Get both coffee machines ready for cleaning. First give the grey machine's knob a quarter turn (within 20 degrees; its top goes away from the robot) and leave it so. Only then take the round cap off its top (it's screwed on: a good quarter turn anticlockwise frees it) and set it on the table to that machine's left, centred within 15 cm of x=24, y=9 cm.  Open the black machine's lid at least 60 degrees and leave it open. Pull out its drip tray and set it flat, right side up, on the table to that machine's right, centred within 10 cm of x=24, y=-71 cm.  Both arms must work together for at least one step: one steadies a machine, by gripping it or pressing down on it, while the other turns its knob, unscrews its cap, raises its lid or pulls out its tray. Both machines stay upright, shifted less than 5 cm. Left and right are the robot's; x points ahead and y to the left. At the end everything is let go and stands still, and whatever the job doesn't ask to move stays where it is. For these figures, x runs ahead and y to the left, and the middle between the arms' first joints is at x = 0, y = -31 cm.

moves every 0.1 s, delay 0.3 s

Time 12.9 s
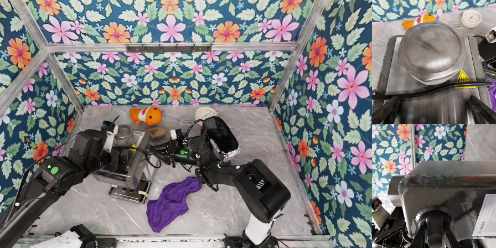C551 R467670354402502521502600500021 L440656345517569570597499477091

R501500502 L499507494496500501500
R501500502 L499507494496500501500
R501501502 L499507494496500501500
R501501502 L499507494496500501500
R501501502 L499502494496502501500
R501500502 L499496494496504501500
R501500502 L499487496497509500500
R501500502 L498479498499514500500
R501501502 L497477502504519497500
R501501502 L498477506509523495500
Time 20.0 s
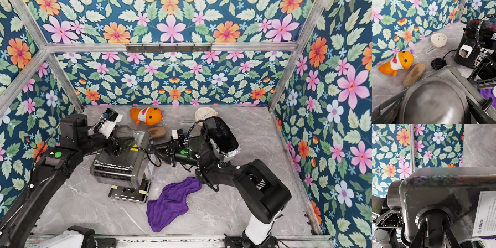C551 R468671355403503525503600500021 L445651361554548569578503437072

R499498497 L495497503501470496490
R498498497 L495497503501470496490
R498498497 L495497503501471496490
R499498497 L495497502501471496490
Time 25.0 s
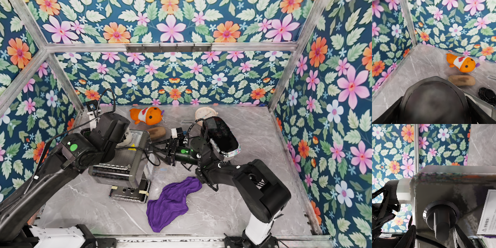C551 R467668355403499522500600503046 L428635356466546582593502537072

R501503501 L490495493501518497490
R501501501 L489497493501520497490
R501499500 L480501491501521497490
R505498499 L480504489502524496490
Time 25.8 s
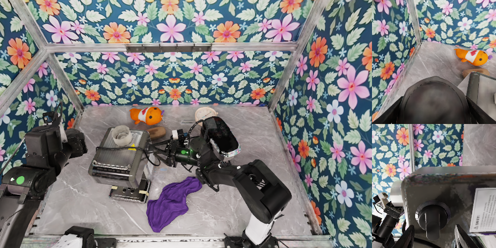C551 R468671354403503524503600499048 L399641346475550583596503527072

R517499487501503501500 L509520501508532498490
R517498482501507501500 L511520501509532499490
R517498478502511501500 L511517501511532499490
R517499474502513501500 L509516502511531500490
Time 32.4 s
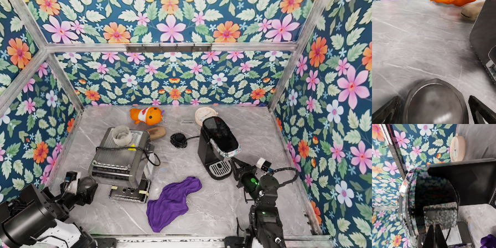C551 R546679351459512591502599488000 L389718341522547586597499476090

R499458506503501499500 L499464491
R498459507 L503463488498502495500
R495449511500501498500 L506459484496502493500
R493440515502501498500 L508454481496503492500
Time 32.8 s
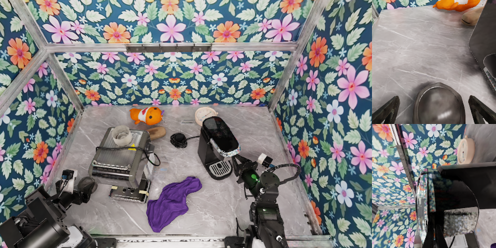C551 R546672352460510591502599490000 L386708340517545588597505478090

R492443519500501497500 L509458482496503492500
R493450520498502497500 L512465483497503491500
R492455521497502496500 L515483487497503491500
R492454522497502495500 L514491491498503492500
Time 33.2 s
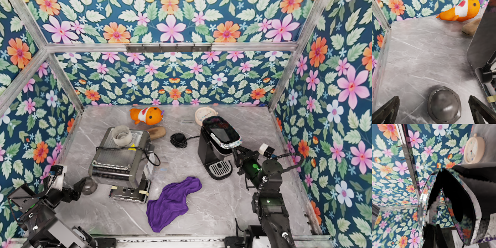C551 R544657357459511591502599489000 L384693337516546588597507479090

R495465514499502496500 L511495496499503494500
R495465515499502495500 L507493498501502496500
R493466518498502495500 L504491500502501498500
R493469516499501496500 L503491501
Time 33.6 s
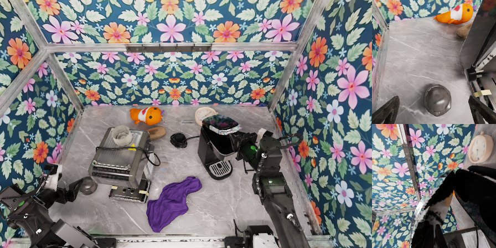C551 R541647365460519589505598481000 L386691334520548585597500477090

R492467520500501496500 L502491501
R492471519499501496500 L501494501
R492473518500501496500 L500497500
R492475518500501496500
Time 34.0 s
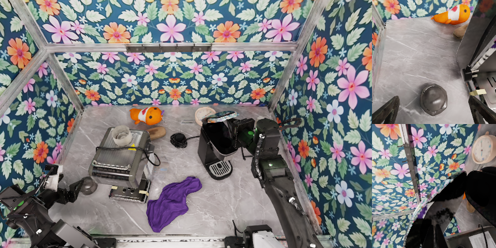C551 R539641370461525588507597476000 L387689334522547585597499476090

R493480515500501496500
R493480516500501496500
R494481514500501496500
R495484510500501496500
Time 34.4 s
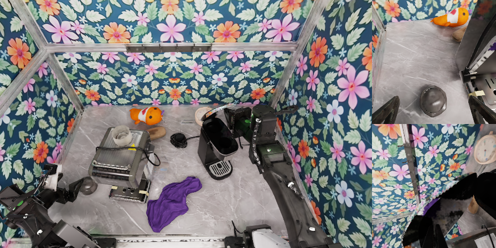C551 R536635377461529587509596472000 L387688334522546586597499476090

R496485508501501496500
R496486506501501497500
R496486506502501497500
R496486507502500497500
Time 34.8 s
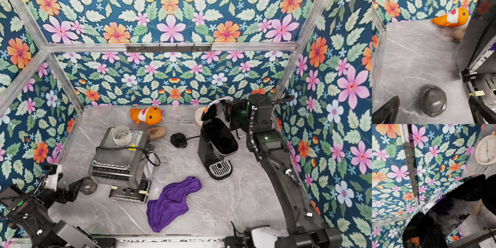C551 R534633381462533586510594469000 L387688334522546586597499476090

R496486508502500497500
R496487506502500497500
R497488503503500498500
R498489500503500498500
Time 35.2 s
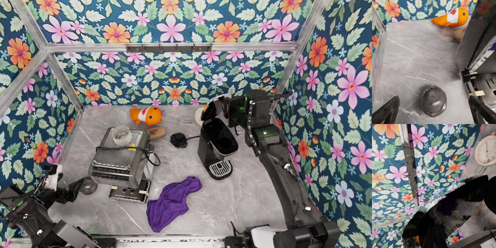C551 R533632384462535586511594467000 L387688334522546586597499476090

R498490500503500498500
R498490500503500498500
R498490500503500498500
R498491500503500498500
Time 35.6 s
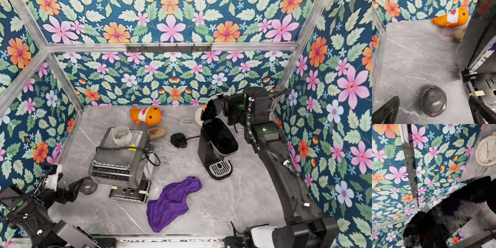C551 R533632384462535586511594467000 L387688334522546586597499476090

R499494500
R499497500
hold
hold
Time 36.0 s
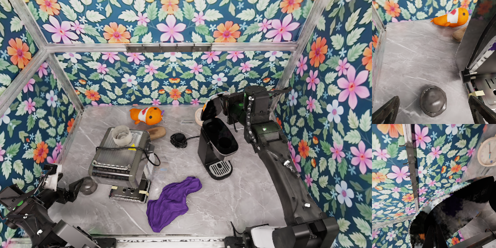C551 R532629384463534587513594469000 L387688334522546586597499476090

hold
R502498496
R504497491
R509502479
R514507468499499500500
R516519459497499499500
R517529460496498499500
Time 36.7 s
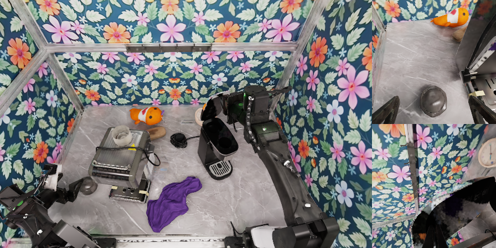C551 R533629384463533587513594469000 L387688334522546586597499476090

R513537465494497499500
R511544468493497498500
R509544469494497498500
R510544468494497499500
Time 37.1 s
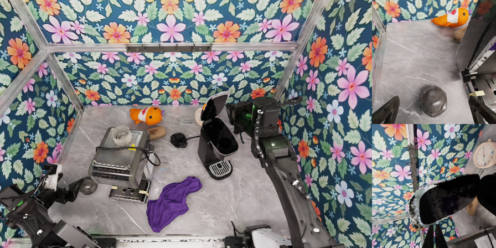C551 R538633372465533588514594470000 L387688334522546586597499476090

R507531477496497500500
R506530478496497500500
R505535476495497500500
R508544471494497500500
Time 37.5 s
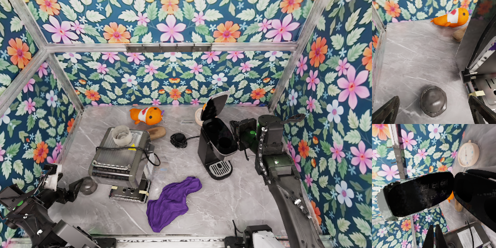C551 R542644364465538586516593466000 L387688334522546586597499476090

R509546470493499501500
R507546471492499502500
R505548472491500503500
R504552474489501504514
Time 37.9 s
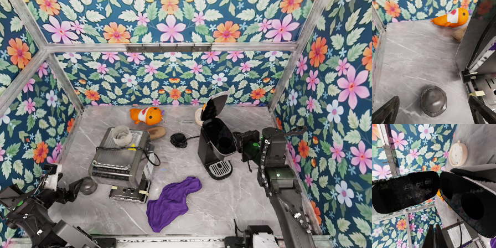C551 R546653357465540585517592464000 L387688334522546586597499476090

R504553475488501504505
R504553476487502505500
R503554480487502504500
R501556483487501503507
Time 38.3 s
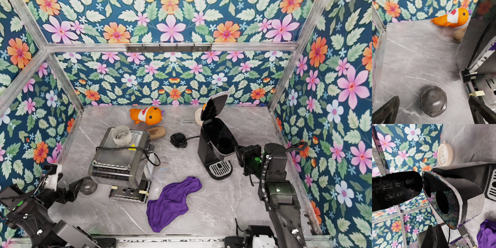C551 R548665350466545583516589458007 L387688334522546586597499476090

R500555486488501502508
R500555492489500500515
R499553497491499498511
R499552502493499496506
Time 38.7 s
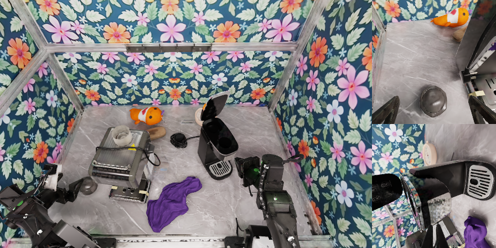C551 R549679346467553578514585449005 L387688334522546586597499476090

R498552504493498494512
R499551505494498493512
R501547506496498493507
R502533504498499495500
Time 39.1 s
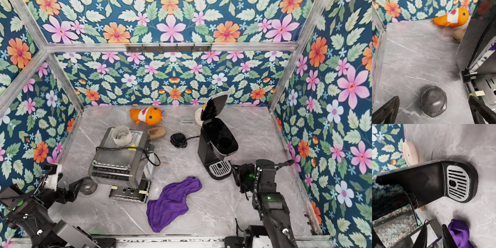C551 R548695345468562572517578440021 L387688334522546586597499476090

R502528504499500496508
R500522504501499496507
R500526502499499496500
R500527499498500497500
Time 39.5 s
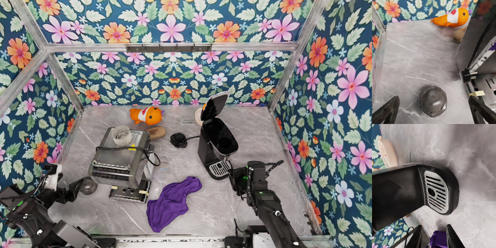C551 R548707347470568567523573436031 L387688334522546586597499476090

R501521499499500498500
R501518498
R501516497499500499500
R501517496
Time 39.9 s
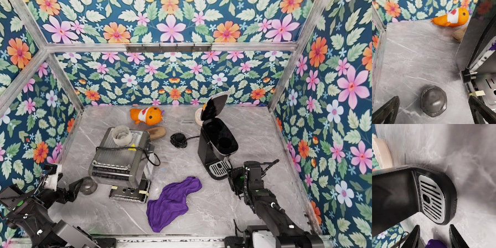C551 R547713349471570566527572436034 L387688334522546586597499476090

R500518495497500499500
R500517494497500499500
R500515493
R501513492
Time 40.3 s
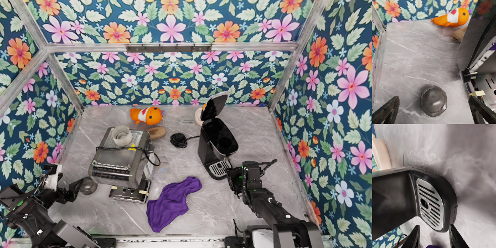C551 R547715351471569566527572436034 L387688334522546586597499476090

R501513491
R501513490497501500500
R501512489496501500500
R501512489496501500500
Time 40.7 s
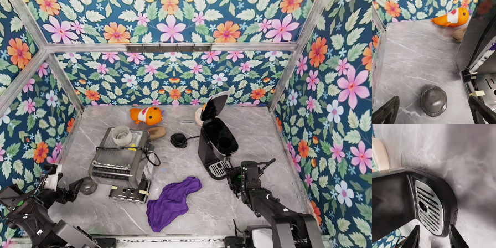C551 R547716352472569567528572437034 L387688334522546586597499476090

R502512489496501500500
R502512489496501500500
R501510490496501500500
R501506494
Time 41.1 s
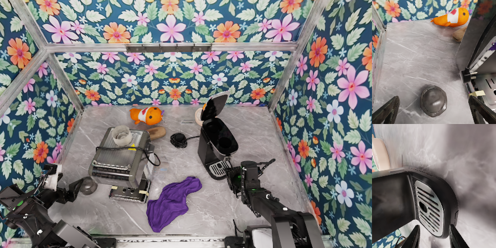C551 R547716352472569567528572437034 L387688334522546586597499476090

R501503497
R500502497
R500502497
R500501498
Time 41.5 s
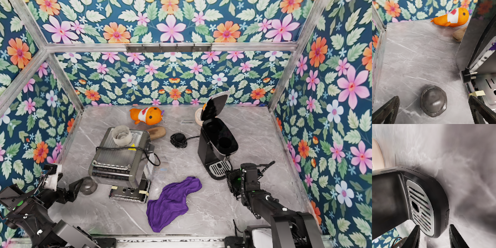C551 R547719350472571565529571435034 L387688334522546586597499476090

hold
hold
hold
hold
hold
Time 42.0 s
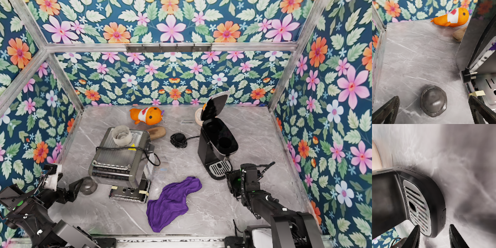C551 R547720349473572564528570434034 L387688334522546586597499476090

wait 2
R499501502
R497502503499500499500
R495504505497500499500
R495505507496501498500
R497502509497501499500
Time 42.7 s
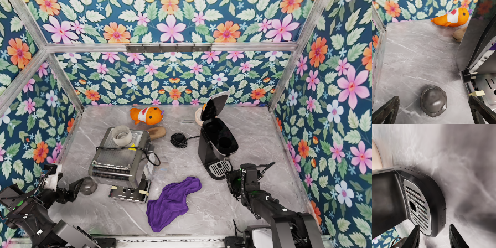C551 R547719349473572564528570434034 L387688334522546586597499476090

R498499511498501499500
R498500511498501499500
R498503510497501498500
R498504509498501498500
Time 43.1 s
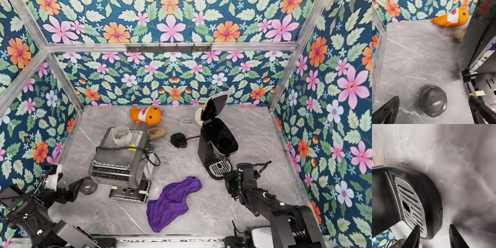C551 R545722349473575561529566431034 L387688334522546586597499476090

R500503507
R501502506
R501501505
R501501505
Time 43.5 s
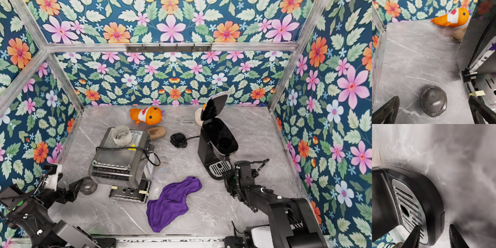C551 R544723350475577559530564429034 L387688334522546586597499476090

R501501504
R501501504
R501501504
R501501504
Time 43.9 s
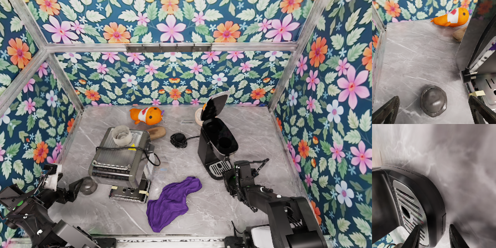C551 R544723351475577559530564430034 L387688334522546586597499476090

R501501502
hold
hold
hold
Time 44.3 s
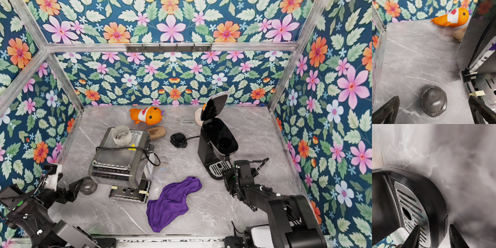C551 R544723352475576560530565430034 L387688334522546586597499476090

hold
hold
hold
R500501499499500500466
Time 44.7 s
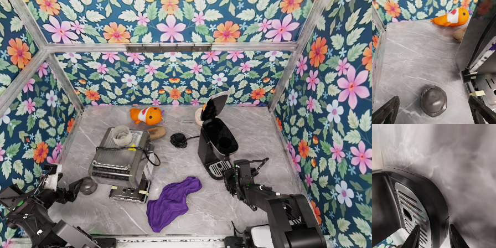C551 R544723352475576560530565430034 L387688334522546586597499476090

R500501499499500500466
R500501497499500500471
R500502498499500500474
R500502498499500500474
R500502498499500500474
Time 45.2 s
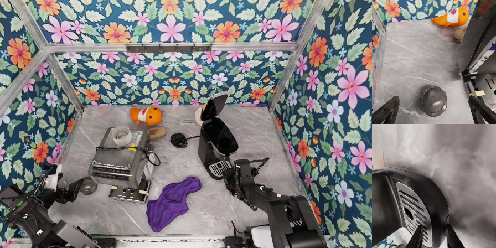C551 R545722352475576560530565430026 L387688334522546586597499476090

R500502498
R501502498
R501502498
R500502498
R499502498
R499502498
R500502498
R500502498
R500502498
R500502498
R500502498
R500502498
R500502498
R501502497500500501490
R501502496501500501490
R501501494504500502490
R501501492507499504490
R502501490509499505490
R502501489509499505490
R503501487507499503477
R503501486505499503478
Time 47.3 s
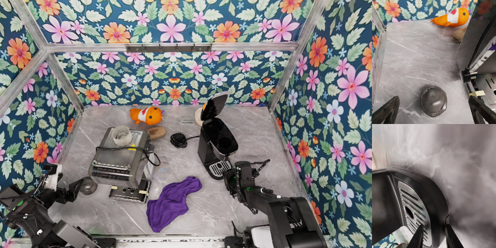C551 R545722351473572564528570434024 L387688334522546586597499476090

R504501486503499502478
R503500487
R501500488
R501501488
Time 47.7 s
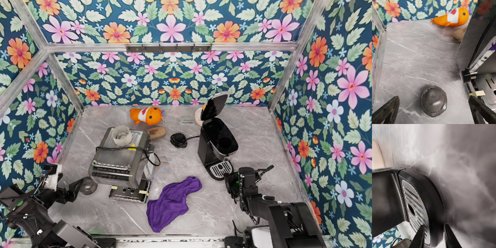C551 R546722349472567569526574438022 L387688334522546586597499476090

R501501488
R500501489
R499501491
R498501493
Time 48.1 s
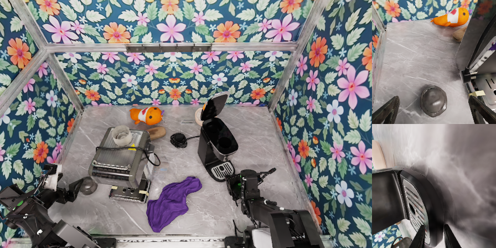C551 R547722347473566570525575438021 L387688334522546586597499476090

R498501494
R498501494
R498501494
R497501495
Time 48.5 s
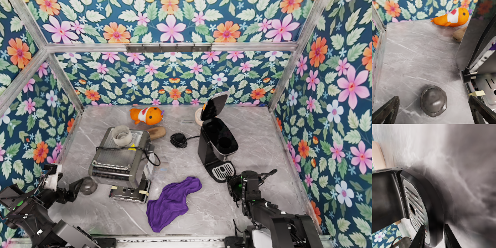C551 R548722346473567570525575438021 L387688334522546586597499476090

R497501497
R498501498
R498501498
R498501499
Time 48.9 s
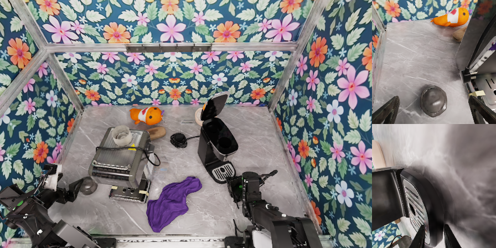C551 R548722345472566570525575439021 L387688334522546586597499476090

R498500499
R498501499
R498501499
hold
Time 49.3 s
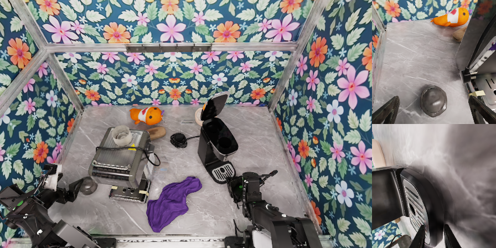C551 R548722345472566570526575439021 L387688334522546586597499476090

R499500499500500500507
hold
R500500499501500501514
R501500499501500501512
R502499501503501501507
R502497505505501500500
R503497506505502500500
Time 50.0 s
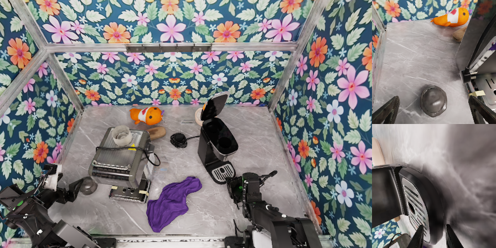C551 R547722344470566569526575439029 L387688334522546586597499476090

R503497507505502500500
R503498508504502500500
R503498508503503500500
R503498508502503500500
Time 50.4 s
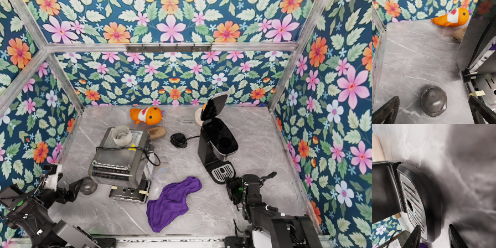C551 R546723344468564570525577441032 L387688334522546586597499476090

R504498507502503499500
R504498506501503499500
R505498506501503499500
R505499506501504499500
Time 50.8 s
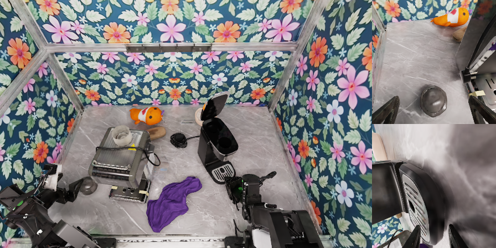C551 R546723345467563571525578443032 L387688334522546586597499476090

R505499506501503499500
R504498505501503499500
R504498504501503500500
R503498504
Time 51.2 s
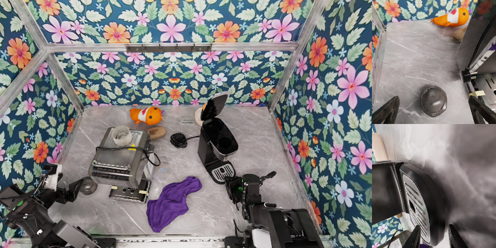C551 R546723345467562571525578443032 L387688334522546586597499476090

R504499504
R503499503
R502498503
R502499502
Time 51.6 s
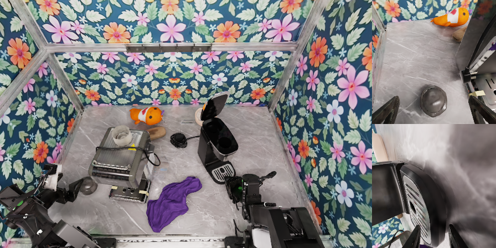C551 R546723346467562571525578443032 L387688334522546586597499476090

R501499502
R500499501
hold
R500499500500500500467
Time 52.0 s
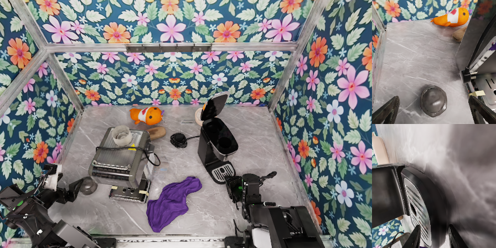C551 R546723346469562572524578443032 L387688334522546586597499476090

R500499500500500500467
R500499500500500500476
R500500500500500500476
R500500499500500500476
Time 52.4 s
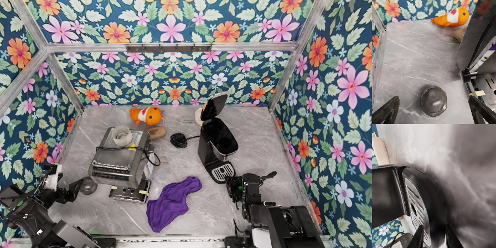C551 R547722346469562572524579443025 L387688334522546586597499476090

hold
hold
hold
hold
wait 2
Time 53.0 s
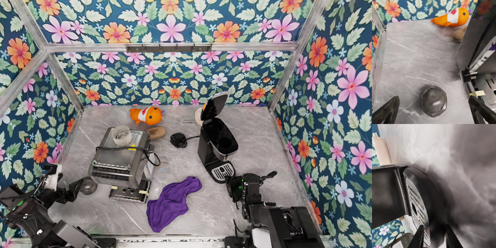C551 R547722347469561573524579444024 L387688334522546586597499476090

R500500498
R501498497
R502495495
R502494493498500500490
R506493492497500499490
R509493493496499499490
R518493497496499499490
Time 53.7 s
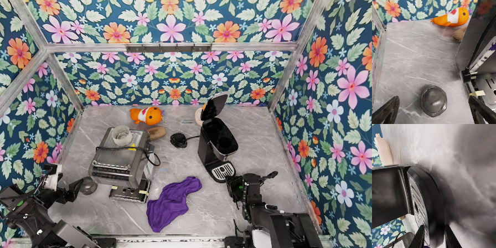C551 R547720346470560574524580444022 L387688334522546586597499476090

R523493500497499500490
R528493497498498500490
R531494492500498500490
R531495487501498500490
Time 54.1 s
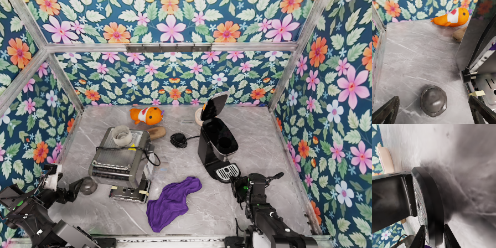C551 R554718345474564573520577440021 L387688334522546586597499476090

R529495484502497499490
R518495487503495499490
R519495487503495499490
R521494488504495499490
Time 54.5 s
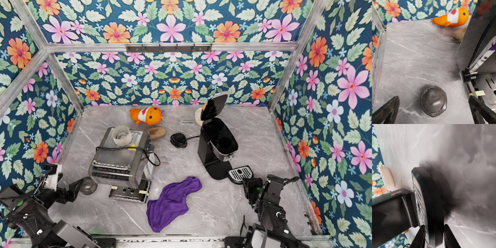C551 R568718341481566573514575436020 L387688334522546586597499476090

R520492492505495499490
R517494493505495499490
R513495495505494499490
R513496496505494499490
